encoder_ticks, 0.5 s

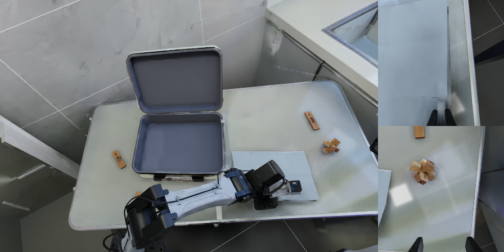R joints -30 98 93 -68 -13 -39, 343 -465 188, 35 6 -93, 18 -98 0, 45. L joints -62 118 88 -28 13 19, 206 -161 76, 5 -55 -83, -100 -8 0, 9. Camera 18 -3 874, 50 17 -85, 9 -99 -14
1702,3165,3103,1270,1895,1603,45,1339,3395,3052,1725,2191,2266,9

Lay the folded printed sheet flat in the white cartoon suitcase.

1702,3165,3103,1270,1895,1603,45,1339,3399,3047,1727,2193,2265,0
